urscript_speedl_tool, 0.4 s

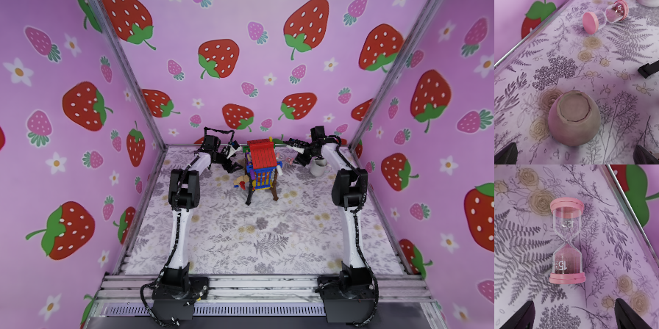R 264 803 721, -37 81 44, 47 -25 85, 65. L -58 813 702, 74 58 34, 42 0 -91, 94. Camera 882, -1 77 64, 100 1 0

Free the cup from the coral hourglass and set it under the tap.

speedl(in_tool([0.002, -0.003, 0.002, -0.01, -0.01, -0.01]), a=5) # right
rq_move(77) # right
speedl(in_tool([0.000, 0.000, 0.000, 0.00, 0.00, 0.00]), a=5) # left
rq_move(1) # left
